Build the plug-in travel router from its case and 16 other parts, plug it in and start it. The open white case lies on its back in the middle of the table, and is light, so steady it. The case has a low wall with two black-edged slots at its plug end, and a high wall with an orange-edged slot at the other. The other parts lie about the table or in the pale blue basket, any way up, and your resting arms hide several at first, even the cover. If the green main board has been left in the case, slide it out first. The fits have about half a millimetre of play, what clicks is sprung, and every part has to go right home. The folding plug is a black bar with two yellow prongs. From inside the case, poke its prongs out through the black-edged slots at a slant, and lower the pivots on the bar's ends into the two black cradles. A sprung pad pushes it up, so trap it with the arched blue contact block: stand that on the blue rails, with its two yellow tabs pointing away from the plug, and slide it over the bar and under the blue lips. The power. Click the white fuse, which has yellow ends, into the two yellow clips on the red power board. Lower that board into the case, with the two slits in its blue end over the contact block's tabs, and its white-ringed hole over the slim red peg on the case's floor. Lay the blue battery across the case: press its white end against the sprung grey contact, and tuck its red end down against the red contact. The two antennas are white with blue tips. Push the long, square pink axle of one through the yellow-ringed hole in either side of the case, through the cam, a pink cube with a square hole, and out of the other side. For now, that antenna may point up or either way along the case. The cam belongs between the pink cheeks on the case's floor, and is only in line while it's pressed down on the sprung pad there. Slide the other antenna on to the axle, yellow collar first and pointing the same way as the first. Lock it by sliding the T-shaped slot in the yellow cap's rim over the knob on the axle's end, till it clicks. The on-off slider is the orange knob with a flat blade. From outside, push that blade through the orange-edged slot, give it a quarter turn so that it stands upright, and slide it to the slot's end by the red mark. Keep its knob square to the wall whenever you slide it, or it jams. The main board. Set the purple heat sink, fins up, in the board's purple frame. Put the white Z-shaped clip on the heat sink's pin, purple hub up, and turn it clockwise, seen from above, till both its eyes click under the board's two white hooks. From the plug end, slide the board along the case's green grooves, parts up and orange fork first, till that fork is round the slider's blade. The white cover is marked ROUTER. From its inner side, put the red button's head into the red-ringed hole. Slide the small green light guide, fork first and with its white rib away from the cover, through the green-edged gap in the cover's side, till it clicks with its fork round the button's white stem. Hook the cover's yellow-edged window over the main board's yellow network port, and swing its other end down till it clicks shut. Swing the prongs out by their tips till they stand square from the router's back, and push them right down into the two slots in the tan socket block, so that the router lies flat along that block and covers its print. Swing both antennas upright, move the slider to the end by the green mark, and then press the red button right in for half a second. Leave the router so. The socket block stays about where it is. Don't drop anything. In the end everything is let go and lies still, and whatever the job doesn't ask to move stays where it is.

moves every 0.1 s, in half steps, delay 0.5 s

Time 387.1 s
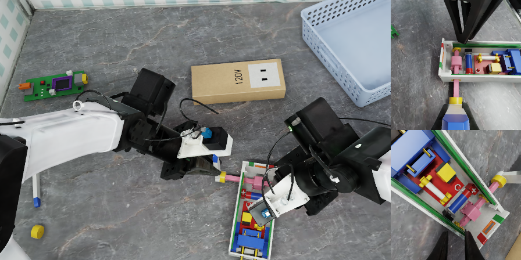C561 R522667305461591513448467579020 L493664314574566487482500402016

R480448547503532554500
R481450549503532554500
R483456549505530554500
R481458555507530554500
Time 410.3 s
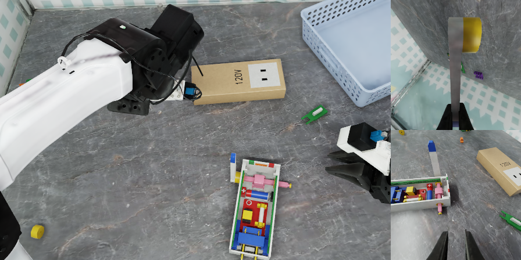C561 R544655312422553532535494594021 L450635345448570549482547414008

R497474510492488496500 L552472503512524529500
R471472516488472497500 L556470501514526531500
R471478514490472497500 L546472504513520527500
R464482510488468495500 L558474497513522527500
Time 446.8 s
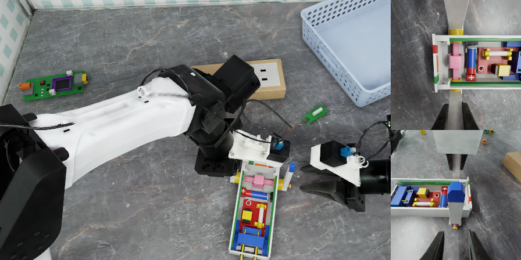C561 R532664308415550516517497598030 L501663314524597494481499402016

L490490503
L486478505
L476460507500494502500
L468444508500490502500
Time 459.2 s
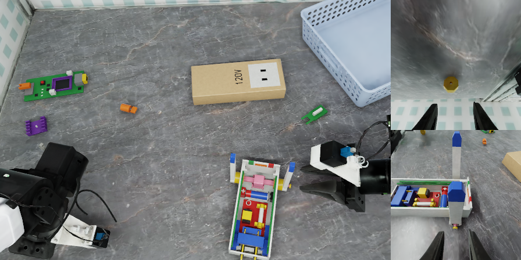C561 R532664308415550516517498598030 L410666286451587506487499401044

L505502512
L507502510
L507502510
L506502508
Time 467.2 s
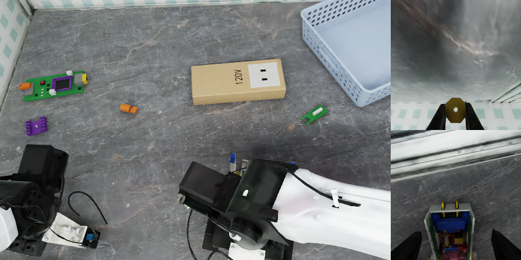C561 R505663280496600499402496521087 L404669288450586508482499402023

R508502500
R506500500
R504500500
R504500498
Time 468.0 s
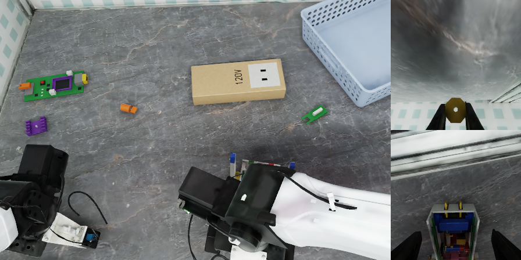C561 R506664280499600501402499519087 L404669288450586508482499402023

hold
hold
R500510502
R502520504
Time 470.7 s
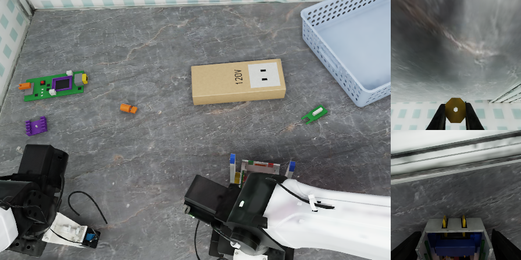C561 R507673280500600499402500518087 L404669288450586509482499402023

R500498500500500500482
R500498500500500500482
R500498500500502500482
R500498500500500500491
R500498500500500500491
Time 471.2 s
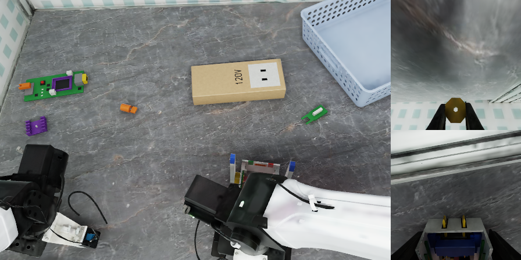C561 R507673280500600500402500518076 L404669288450586509482499402023

R500498500500502500491
hold
R500500500
hold
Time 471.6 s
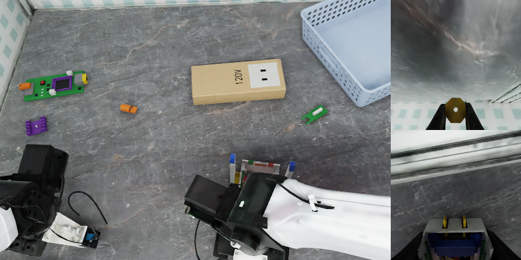C561 R507673280500600499402500518073 L404669288450586509482499402023

R500494500
R500488500
R494478498500506500490
R488468499500514500490
R476468503500528500490
R465474512502540502490
R459484516504550502490
R461496514502554500490
R465502516500558498490
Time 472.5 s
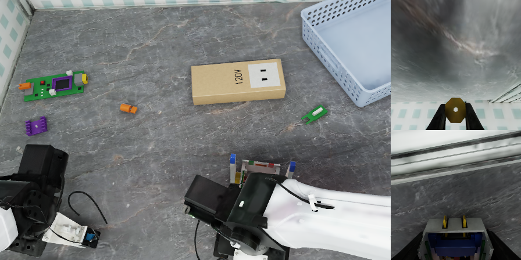C561 R508673279501600499402501520072 L404669288450586509482499402023

R467500520500558498490
R465498524502560498490
R465498526502560498490
R467500528502560498490
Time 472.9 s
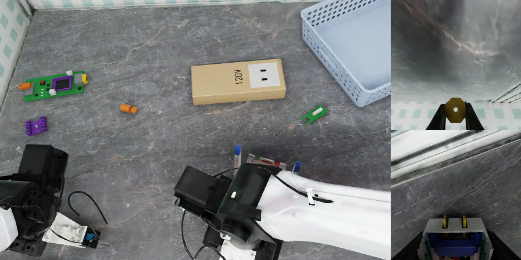C561 R503669281499600499407499537072 L404669288450586509482499402023

R472502530502560498490
R476502531502560498490
R478500533502560498490
R478500535502560496490
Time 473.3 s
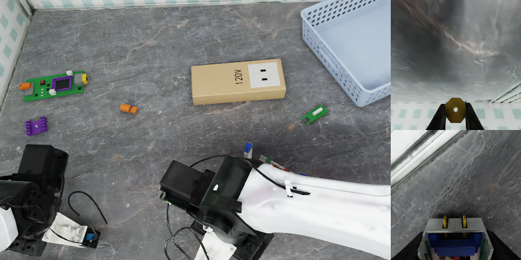C561 R498669283499600499420500560072 L404669288450586509482499402023

R480500537500560496490
R484502539500560496490
R488502537500560496490
R490502537500560496490
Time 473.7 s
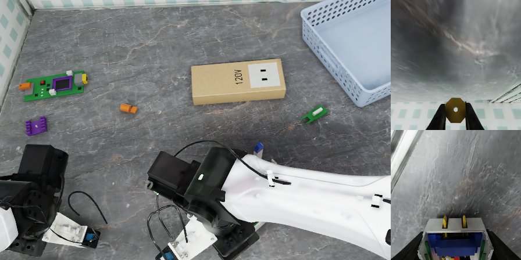C561 R494669287498600499440500580072 L404669288450586509482499402023

R490502535502560496490
R492504536502560496490
R496504536500560496490
R498504538500560496490
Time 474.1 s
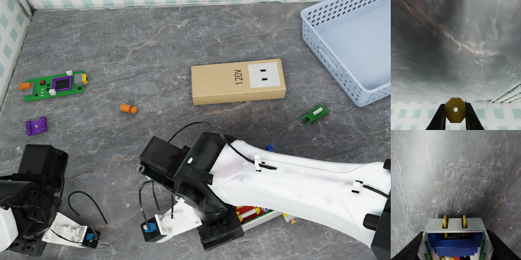C561 R491669292498600499465500593072 L404669288450586509482499402023

R500504538500560496490
R502504538500558496490
R504504536500558496490
R506504534500558496490
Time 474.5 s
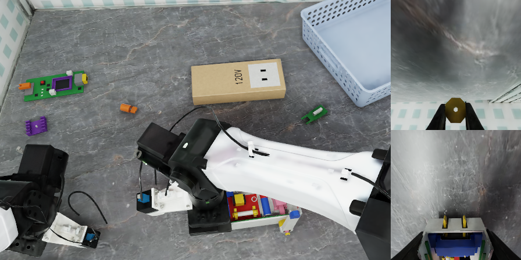C561 R489668297498600499492501600072 L404669288450586509482499402023

R508504534500560496490
R510504534500560496490
R510504534500560496490
R514504531500558496490
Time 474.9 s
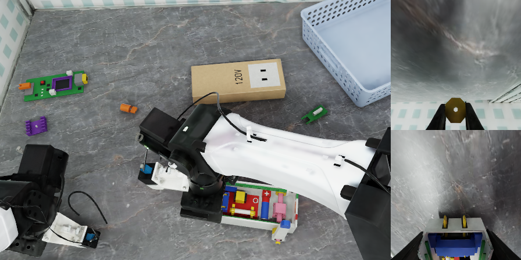C561 R489668302498600499520501598072 L404669288450586509482499402023

R514504531500558498490
R518506529500558496490
R518506529500560498490
R517506527500560498490
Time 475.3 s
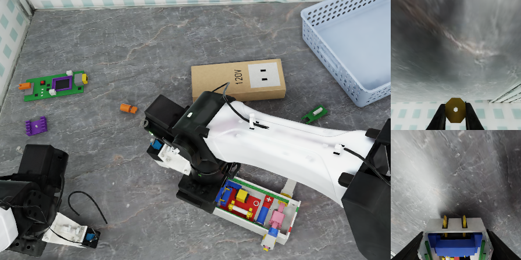C561 R490668307498600499546502589072 L404669288450586509482499402023

R519506525500560496490
R521506521500558496490
R523506519500558496490
R525506517500558496490
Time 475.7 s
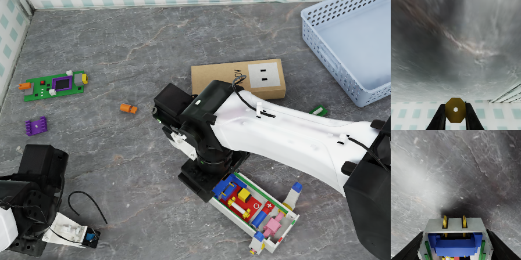C561 R493668311498600499569502573072 L404669288450586509482499402023

R529506514500560496490
R531504512502560498490
R529500512502560498490
R527492513506560500490
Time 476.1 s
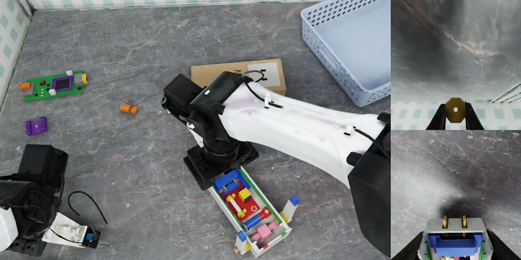C561 R495668314498600499586502551072 L404669288450586509482499402023

R521482515508560504490
R523478513508560504490
R521478511508560504490
R521480509508560504490
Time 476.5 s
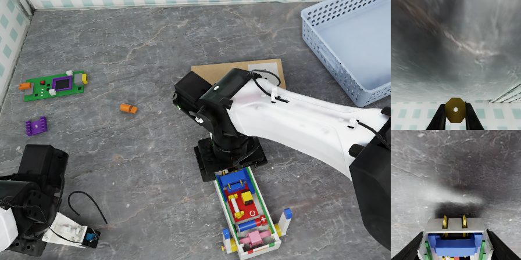C561 R500671315501600497597500525072 L404669288450586509482499402023

R520482505508558504490
R520482503508558504490
R518482503508560504490
R514482505508554506490
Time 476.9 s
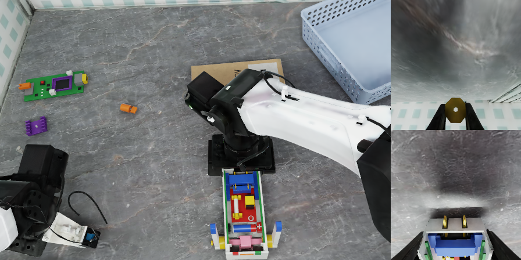C561 R505672316502600496600498497072 L404669288450586509482499402023

R510482505508548506490
R504484508508534506490
R499484510508522506490
R495490512508514506490
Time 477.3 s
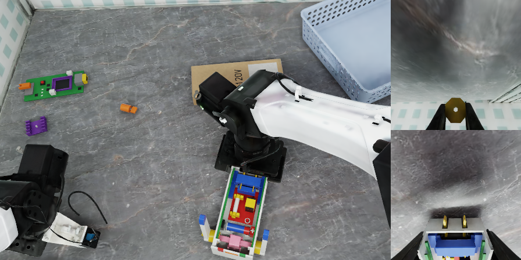C561 R509672314502600496595497470072 L404669288450586509482499402023

R495494512508508504490
R495498512508506504490
R495502512508504504490
R495508510506504504490
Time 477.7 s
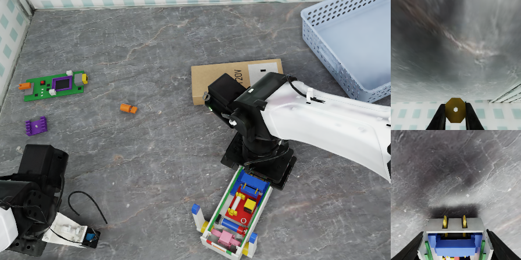C561 R512671313502600496587496451072 L404669288450586509482499402023

R495504510506502504490
R493508510506502504490
R493514510506502504490
R493514510506502504490
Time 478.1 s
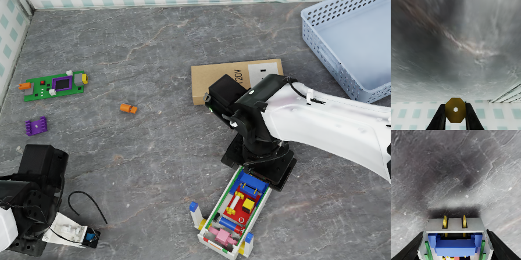C561 R512672314501600496585497448072 L404669288450586509482499402023

R493514510506502504490
R493514510506502504490
R493514510504502502490
R493514510
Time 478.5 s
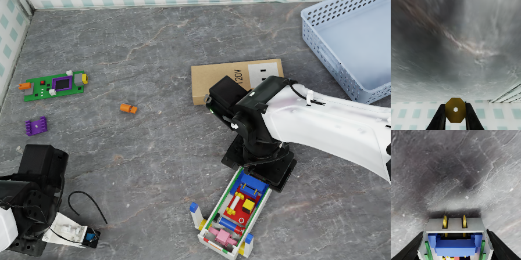C561 R512673314501600497585498448072 L404669288450586509482499402023

R493514510
R493512510
R495512510
R498512506
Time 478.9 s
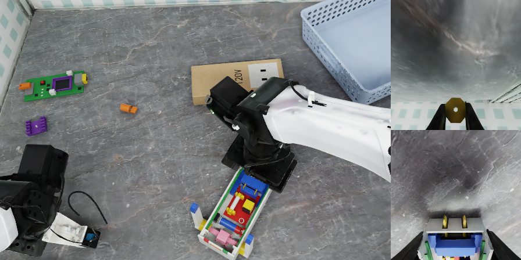C561 R512673314500600497585498448072 L404669288450586509482499402023

R500510502
R502510502
R502510502
R502510500
R502510500
